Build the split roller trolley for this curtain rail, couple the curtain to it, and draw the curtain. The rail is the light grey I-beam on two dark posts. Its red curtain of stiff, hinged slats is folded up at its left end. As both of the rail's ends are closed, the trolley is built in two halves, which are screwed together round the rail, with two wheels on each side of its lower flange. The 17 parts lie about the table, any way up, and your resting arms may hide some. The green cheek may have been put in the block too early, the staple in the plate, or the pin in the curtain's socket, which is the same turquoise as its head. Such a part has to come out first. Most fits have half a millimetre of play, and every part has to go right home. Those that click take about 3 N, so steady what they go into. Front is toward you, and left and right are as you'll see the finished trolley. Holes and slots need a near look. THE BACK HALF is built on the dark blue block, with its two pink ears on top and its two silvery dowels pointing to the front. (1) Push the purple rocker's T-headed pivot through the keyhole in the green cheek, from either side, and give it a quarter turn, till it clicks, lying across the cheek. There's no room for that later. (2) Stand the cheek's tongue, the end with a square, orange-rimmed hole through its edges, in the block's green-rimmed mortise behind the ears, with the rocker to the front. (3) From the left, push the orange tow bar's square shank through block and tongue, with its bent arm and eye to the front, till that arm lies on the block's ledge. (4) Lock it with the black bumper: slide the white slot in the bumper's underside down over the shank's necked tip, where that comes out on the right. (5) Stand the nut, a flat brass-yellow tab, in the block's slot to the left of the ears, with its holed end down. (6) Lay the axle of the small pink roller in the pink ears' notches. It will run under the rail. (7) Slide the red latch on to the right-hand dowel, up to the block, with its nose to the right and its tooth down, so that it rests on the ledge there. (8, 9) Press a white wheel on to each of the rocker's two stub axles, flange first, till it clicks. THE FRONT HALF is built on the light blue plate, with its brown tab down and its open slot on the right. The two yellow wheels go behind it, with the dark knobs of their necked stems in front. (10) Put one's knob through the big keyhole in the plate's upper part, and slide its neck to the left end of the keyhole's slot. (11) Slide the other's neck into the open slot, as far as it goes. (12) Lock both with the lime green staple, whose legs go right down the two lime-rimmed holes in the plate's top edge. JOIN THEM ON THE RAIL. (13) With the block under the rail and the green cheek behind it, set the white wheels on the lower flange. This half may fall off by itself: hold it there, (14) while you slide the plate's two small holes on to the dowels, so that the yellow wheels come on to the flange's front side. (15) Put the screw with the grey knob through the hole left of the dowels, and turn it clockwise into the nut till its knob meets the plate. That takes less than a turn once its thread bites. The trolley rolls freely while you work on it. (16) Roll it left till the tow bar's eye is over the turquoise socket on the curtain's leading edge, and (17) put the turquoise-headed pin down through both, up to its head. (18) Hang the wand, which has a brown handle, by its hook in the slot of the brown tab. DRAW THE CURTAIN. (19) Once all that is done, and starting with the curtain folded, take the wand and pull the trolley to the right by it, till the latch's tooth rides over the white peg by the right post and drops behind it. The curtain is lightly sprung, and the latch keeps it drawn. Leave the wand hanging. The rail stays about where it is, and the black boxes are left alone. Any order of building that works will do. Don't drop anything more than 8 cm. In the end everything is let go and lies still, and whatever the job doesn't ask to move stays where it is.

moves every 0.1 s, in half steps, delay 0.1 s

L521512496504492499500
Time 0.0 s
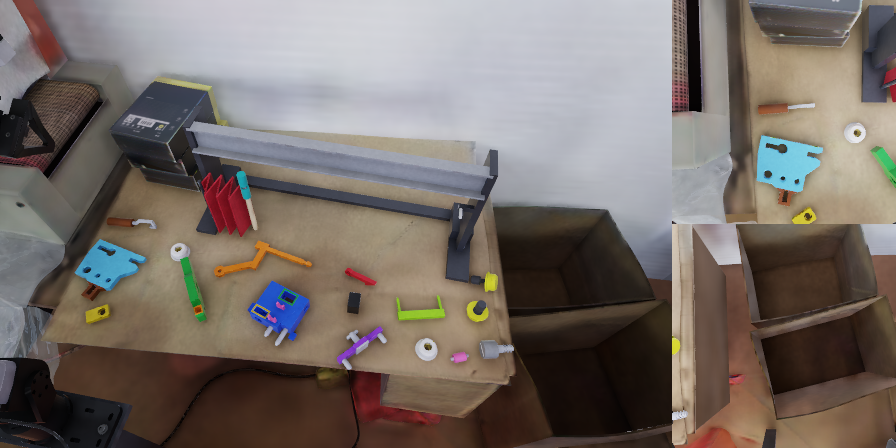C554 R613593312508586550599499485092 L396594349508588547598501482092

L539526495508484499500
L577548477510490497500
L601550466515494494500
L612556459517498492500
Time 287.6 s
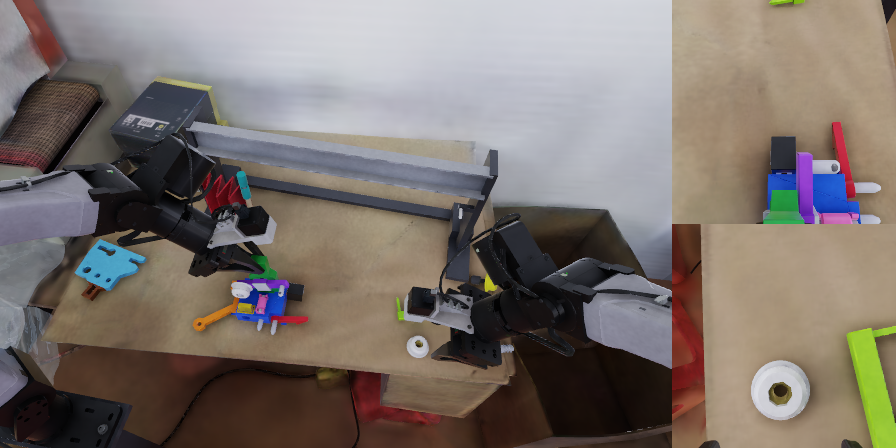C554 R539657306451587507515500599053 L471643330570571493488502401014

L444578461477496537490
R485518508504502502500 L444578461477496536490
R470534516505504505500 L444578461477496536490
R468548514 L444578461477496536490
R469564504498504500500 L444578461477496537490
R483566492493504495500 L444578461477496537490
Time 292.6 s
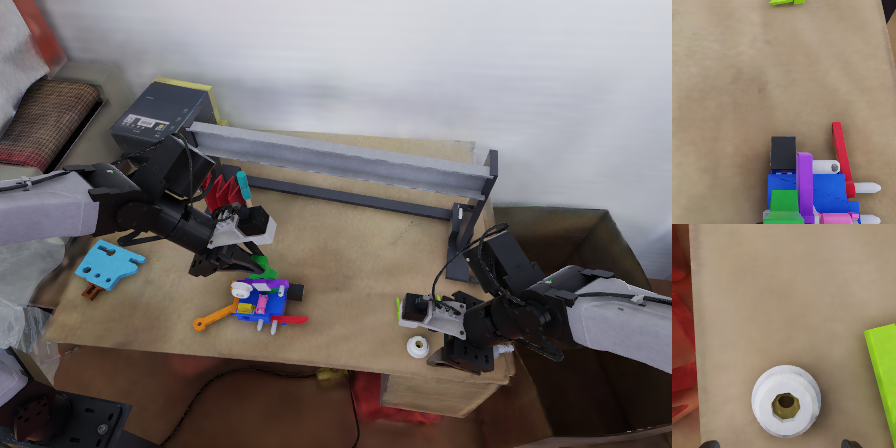C554 R539662305453588507517502598053 L471643330570571493488502401014

R501466504505496505500 L444578461477496537490
R500472502503494504500 L444578461477496537490
R500474502503494504500 L444578461477496536490
R500472504505496505500 L444578461477496536490
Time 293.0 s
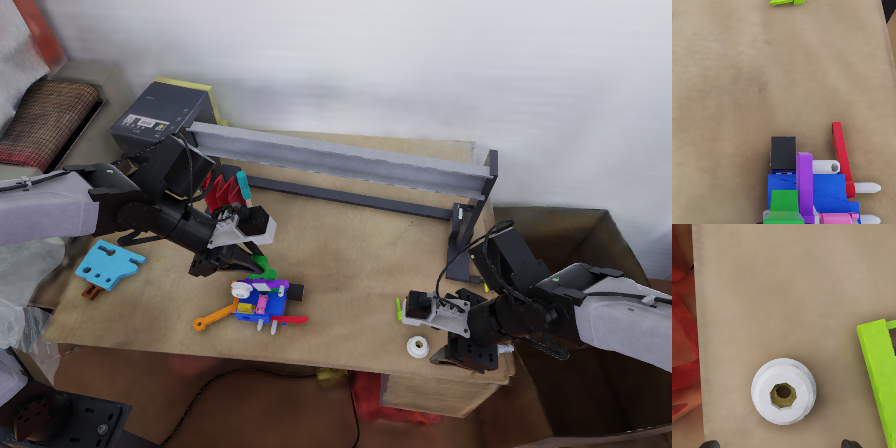C554 R539661305453588507517502598053 L471643330570571493488502401014

R498474504505496505500 L444578461477496537490
R498476504505496505500 L444578461477496537490
R496482503503496504500 L444578461477496536490
R498492500 L444578461477496536490
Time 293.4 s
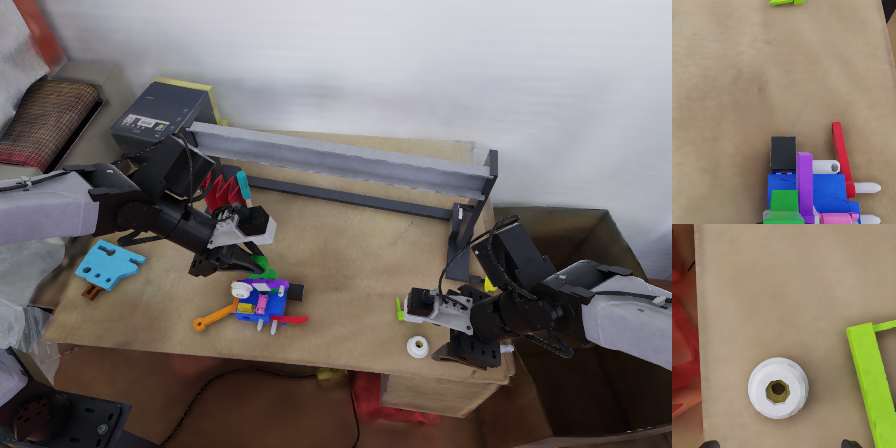C554 R539658306452587509516499599053 L471643330570571493488502401014

R497498496 L444578461477496536490
R497500496 L444578461477496536490
L444578461477496537490
L444578461477496537490
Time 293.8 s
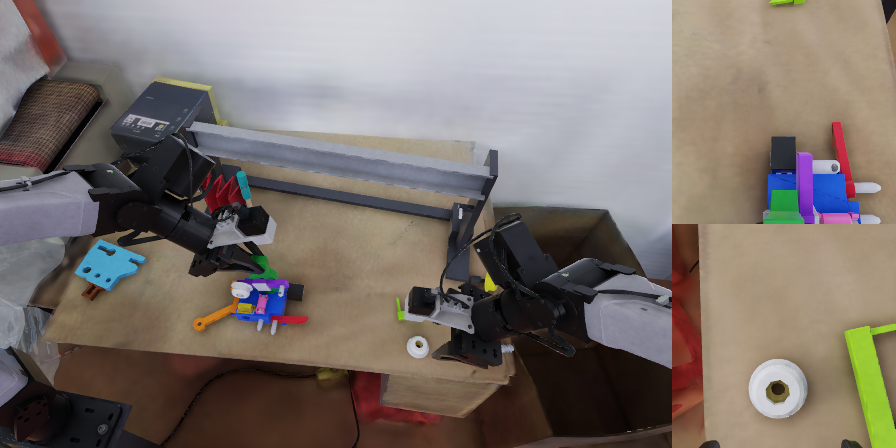C554 R539657306451587508515500599053 L471643330570571493488502401014

L444578461477496536490
L444578461477496536490
R485518508502502502500 L444578461477496537490
R470536516505504505500 L444578461477496536490
R468548512502504502500 L444578461477496536490
R469564502 L444578461477496536490
